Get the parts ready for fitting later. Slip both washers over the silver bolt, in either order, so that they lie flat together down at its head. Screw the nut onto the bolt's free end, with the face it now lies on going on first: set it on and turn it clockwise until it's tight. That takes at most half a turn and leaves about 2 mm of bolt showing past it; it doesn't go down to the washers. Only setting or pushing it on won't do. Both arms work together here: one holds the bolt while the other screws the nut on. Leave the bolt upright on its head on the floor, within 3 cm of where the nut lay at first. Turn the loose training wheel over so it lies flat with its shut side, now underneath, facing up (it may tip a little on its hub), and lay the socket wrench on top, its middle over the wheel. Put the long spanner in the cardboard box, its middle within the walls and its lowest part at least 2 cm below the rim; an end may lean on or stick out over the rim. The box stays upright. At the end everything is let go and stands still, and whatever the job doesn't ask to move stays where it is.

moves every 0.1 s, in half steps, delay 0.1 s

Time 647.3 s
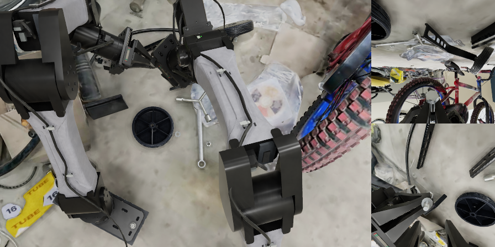C575 R483671329450584523563553444033 L480679335583555488515499599007

R526510475484538483500 L473550492494502501500
R527524468481542478500 L488538492496504500500
R525526458478544475500 L495526493496506502500
R525520454479546472500 L495524493496504502500
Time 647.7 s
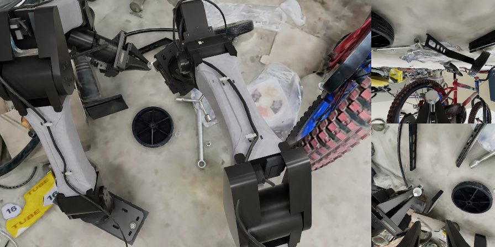C575 R486670325456587523555546431033 L477683335584554488514500599007

R532522458479548472500 L495524493495504502500
R538532457478550470500 L495524493495504502500
R543550455478552470500 L494520496
R545562454477552468500 L495512498
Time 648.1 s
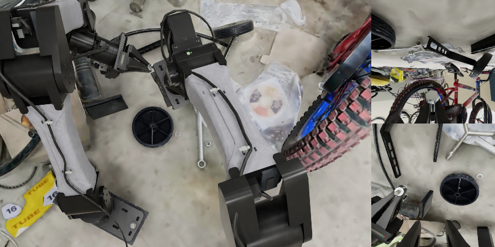C575 R487672317468593519544532416033 L477684334584553487515501599007

R547570453477550468500 L494502501
R548574459480548470500 L496500502
R541560473487536475500
R540568471486536473500
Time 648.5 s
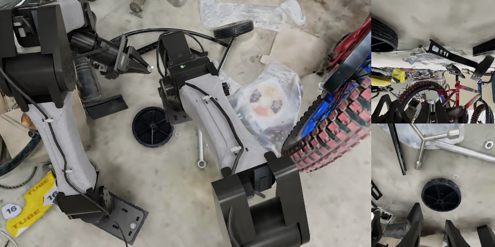C575 R492682307482598510525514404033 L477686334583554485516502599007

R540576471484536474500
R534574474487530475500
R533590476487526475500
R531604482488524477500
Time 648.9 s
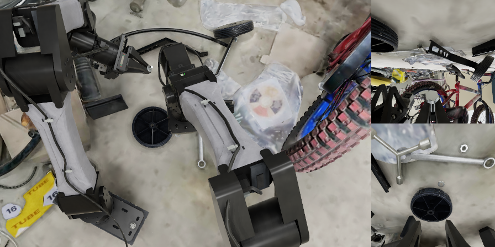C575 R496687302489599504510505401033 L476686334583554486516502599007

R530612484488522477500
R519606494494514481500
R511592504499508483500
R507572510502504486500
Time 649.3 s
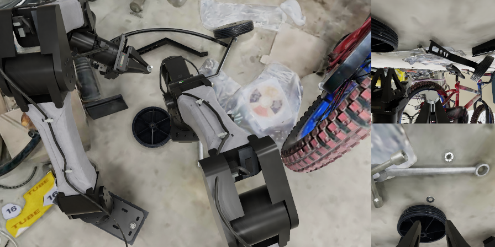C575 R497699298493600497502497400033 L476686334583554486516502599007

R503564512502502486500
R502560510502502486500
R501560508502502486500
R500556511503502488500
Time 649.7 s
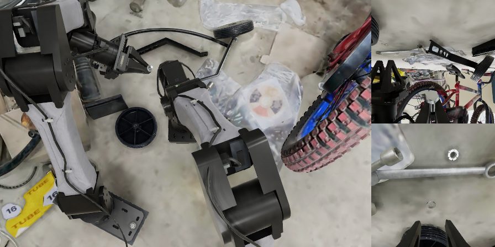C575 R496704298494600497501497400033 L476686334583554486516502599007

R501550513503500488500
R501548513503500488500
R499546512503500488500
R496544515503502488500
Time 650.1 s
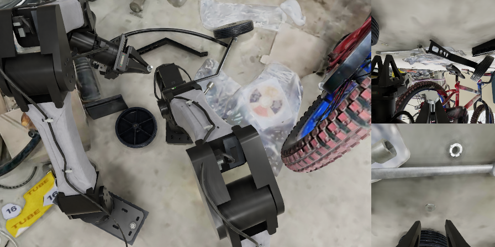C575 R494707298494600497501497400033 L476686334583554486516502599007

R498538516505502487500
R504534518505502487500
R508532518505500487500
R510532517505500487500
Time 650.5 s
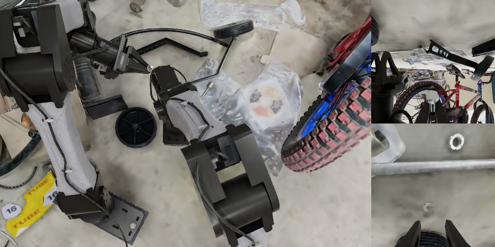C575 R493708297494600497501497400033 L476686334583554486516502599007

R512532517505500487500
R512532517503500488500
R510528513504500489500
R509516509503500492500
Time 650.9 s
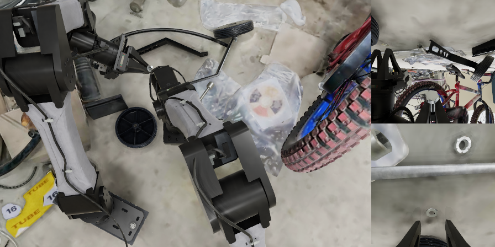C575 R494711299497600497500497400033 L476686334583554486516502599007

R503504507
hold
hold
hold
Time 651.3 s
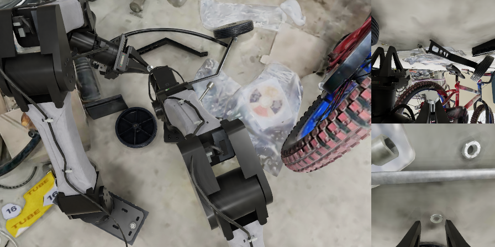C575 R494712300500600499500499400033 L476686334583554486516502599007

R500502496
R500502496
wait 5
R493502494
R487502495
R489508494
R494514496
R500518500
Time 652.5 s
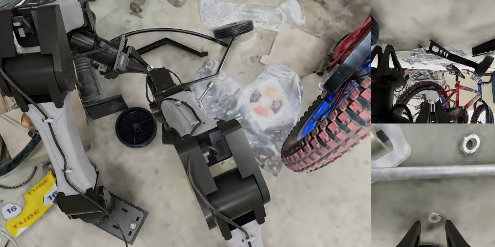C575 R493712299500600499501499400033 L476686334583554485516502599007

R502522504
R502518504
R503518503
R503518503
R503518503
R503516501
R503514503
R503514501501502502495
R503514503501502502495
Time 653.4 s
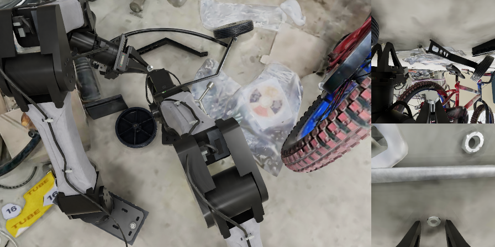C575 R493714299500600498501498400033 L476686334583554486516502599007

R503514501501502502490
R503514501501502502490
R503514501501500502490
R503514503501500502490
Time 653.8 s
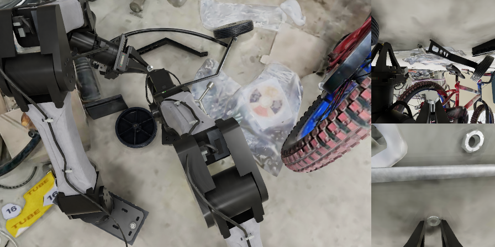C575 R493714299500600498501498400022 L476686334583554485516502599007

R505514502501500502490
R505514502501500502492
R503514503503500501495
R503514503503500501495
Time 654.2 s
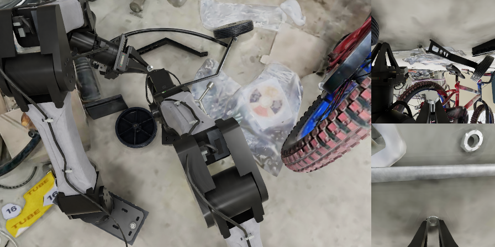C575 R493714299500600498501498400015 L476686334583554486516502599007

R502488499500500500505 L504492498
R504464498 L508484499
R501436506505492502500 L508484499
R497408517510482502500 L508486499
R496398519511480504500 L506486499
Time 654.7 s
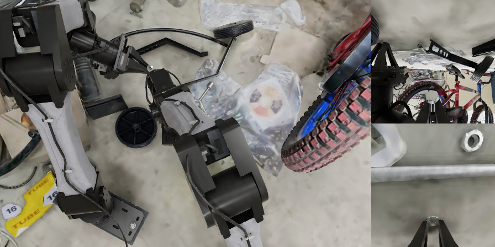C575 R493713299500600498502498400015 L476686334583554486516502599007

R494386527515470504500 L506486499
R493388534518462505500 L506486499
R491390535520454506500 L506486499
R492390536520450506500 L504486500
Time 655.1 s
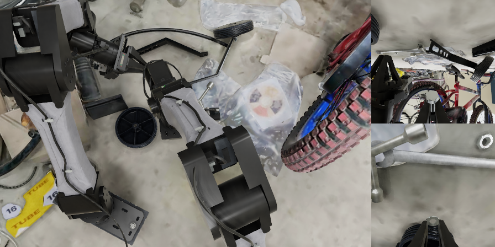C575 R491704303496600505515506401015 L476686334583554486516503599007

R493388538523450507500 L504486500
R492386541523450507500 L504486500
R494386540524450509500 L504488498
R490386542523448512500 L503494497
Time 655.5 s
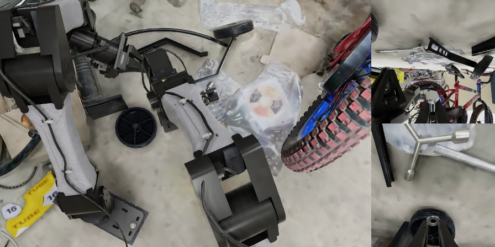C575 R489696308493599512534514407015 L477685334583555486515502599007

R489392540523446512500 L500500496
R487394539524446514500 L500502496
R486404537525446513500 L500504496
R483408536525446513500 L500504496
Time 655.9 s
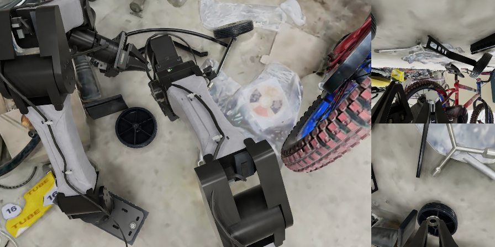C575 R488687315486597520556524421015 L477684335583555487516501599007

R481416541528446514500 L500504496
R478418549531446515500 L500502496
R478426549531446517500
R476430554532446519500
